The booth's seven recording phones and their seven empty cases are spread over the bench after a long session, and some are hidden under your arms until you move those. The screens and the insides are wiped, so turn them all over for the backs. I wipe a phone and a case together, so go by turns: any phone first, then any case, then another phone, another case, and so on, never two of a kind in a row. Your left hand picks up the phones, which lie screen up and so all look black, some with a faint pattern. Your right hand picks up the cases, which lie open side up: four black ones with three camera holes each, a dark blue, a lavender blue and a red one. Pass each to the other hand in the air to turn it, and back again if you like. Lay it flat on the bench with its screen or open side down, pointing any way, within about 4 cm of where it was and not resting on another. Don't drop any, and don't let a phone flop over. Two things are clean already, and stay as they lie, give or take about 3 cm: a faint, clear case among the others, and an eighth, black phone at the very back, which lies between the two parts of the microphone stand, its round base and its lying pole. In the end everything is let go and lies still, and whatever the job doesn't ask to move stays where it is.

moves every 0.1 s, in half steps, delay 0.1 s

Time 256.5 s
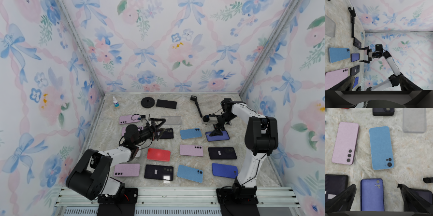C551 R578704369449586496498503600091 L508668360587498550498400500092

R619486476505488495500
R589488482503488494500
R548498485501486494500
R519502487497486495500
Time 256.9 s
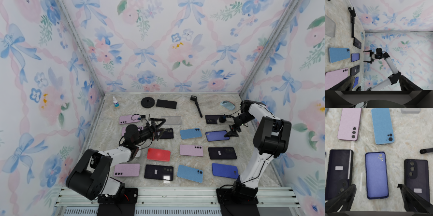C551 R597702367448586500500499600091 L508668360587498550498400500092

R510502490497488495500
R507502493497490493500
R509502496497492493500
R509502496497494493500
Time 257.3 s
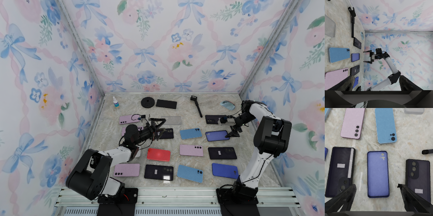C551 R598702366448586498496500600091 L508668360587498550498400500092

R509502496499496496500
R505502495
hold
hold
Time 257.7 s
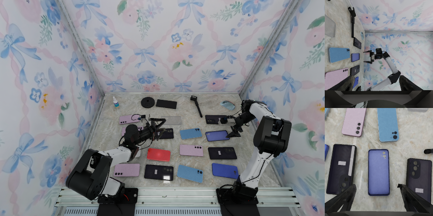C551 R599702365450586497494500600091 L508668360587498550498400500092

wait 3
R488510500
R476522499
R453544499500500500500
R433562500
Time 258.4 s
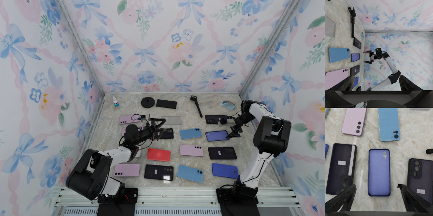C551 R598704365450587496493501600091 L508668360587498550498400500092

R438554505
R457540512504502501500
R480520519508506501500
R491512515506506501500
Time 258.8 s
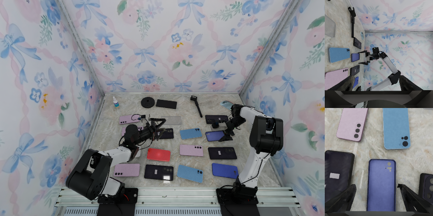C551 R589711364451587493490502599091 L508668360587498550498400500092

R493508507502506502500
R493506503
R494506501
R494506501
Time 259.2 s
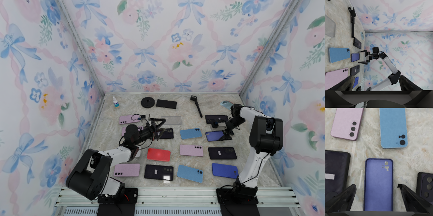C551 R589712365452587495491501600091 L508668360587498550498400500092

R492514500
R494520501
R494528501
R494532501
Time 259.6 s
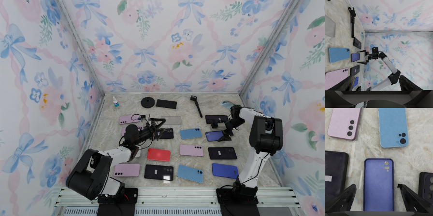C551 R589714365451587495493501600091 L508668360587498550498400500092

R496524501
R495512503
R495502505
R495500503
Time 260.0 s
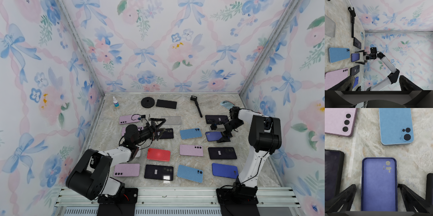C551 R589718365451587495493501600091 L508668360587498550498400500092

R496500501
R496500501
R496500499
hold
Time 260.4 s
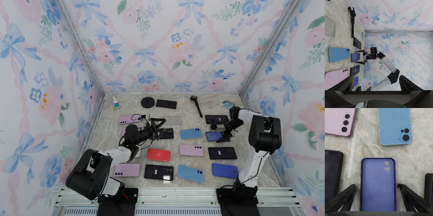C551 R589718365451587496493501600091 L508668360587498550498400500092

hold
hold
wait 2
R500500498500500500460
R500500500500500500460
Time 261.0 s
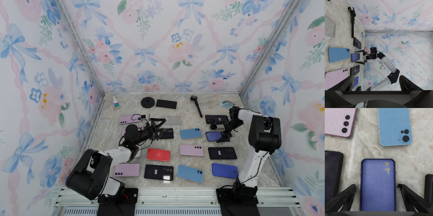C551 R588718365450587496493501600082 L508668360587498550498400500092

R500500500500500500460
R500500500500500500460
R500500500500500500460
R500500500500500500460
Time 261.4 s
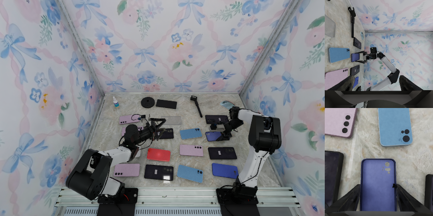C551 R588718365450587496493501600071 L508668360587498550498400500092

R500484500 L496498491500492500500
R500470500 L489498482500482500500
R498436502500502498490 L481494472500472500500
R495402503500506498490 L479488470500466498500
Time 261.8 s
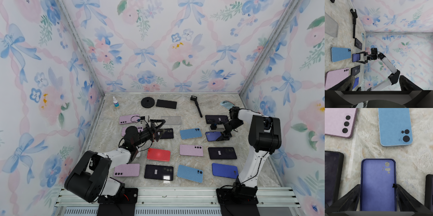C551 R588717364450586495493502600071 L507669358585498553498400500092

R483394515505524495490 L480492486500472500500
R470400521508542491490 L483504505496478501500
R451424521505566495490 L487512514493484503500
R441450523504584499490 L492512509493490503500
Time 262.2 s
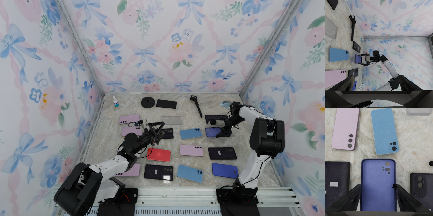C551 R584706366451587501504501600071 L506666355579496561497400497092

R440460529505598507490 L495510505495494503500
R441452544512604514490 L498508502
R441436552515608527490 L498506500
R439424556519608538490
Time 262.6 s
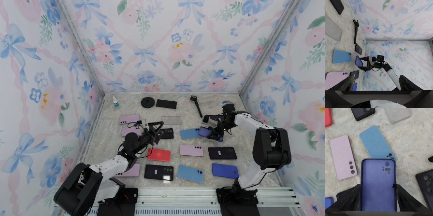C551 R569703363452586519548507588071 L504668357577499564498400500092

R436418557517604550490
R434414559518598558490
R432412571516588566490
R430412578515582570490
